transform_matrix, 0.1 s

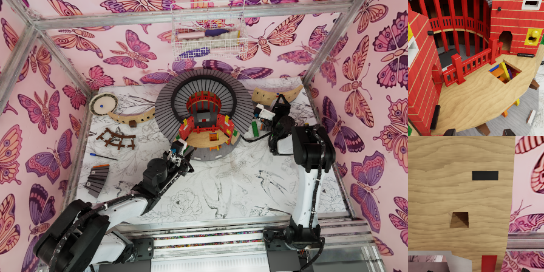R 568 -368 82, 97 -22 0, 0 0 100, 62. L 329 58 140, 76 -59 -27, -62 -79 -1, 33. Camera 25 7 869, 44 -2 -90, -6 -100 -1
right matrix: 0.224 -0.003 0.975 0.568 0.975 0.003 -0.224 -0.368 -0.002 1.000 0.004 0.082; gripper: 0.062
left matrix: 0.208 -0.616 0.759 0.329 -0.172 -0.787 -0.592 0.058 0.963 -0.007 -0.270 0.140; gripper: 0.033

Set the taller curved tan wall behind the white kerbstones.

right matrix: 0.082 0.002 0.997 0.569 0.997 0.012 -0.082 -0.366 -0.012 1.000 -0.001 0.080
left matrix: 0.208 -0.617 0.759 0.329 -0.170 -0.787 -0.593 0.058 0.963 -0.006 -0.268 0.140
